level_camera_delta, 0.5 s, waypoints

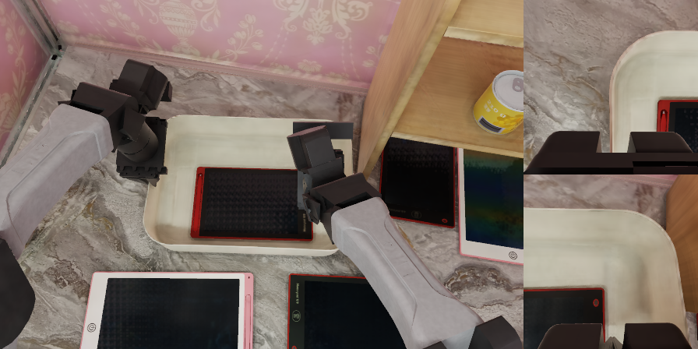R 106 738 304, 8 81 58, 100 -7 -4, 0. L -192 711 318, 0 97 24, 100 0 -4, 3. Camera 775, 0 91 42, 100 -1 0

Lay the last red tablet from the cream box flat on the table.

R504516493496500498500 L500500500500500500497
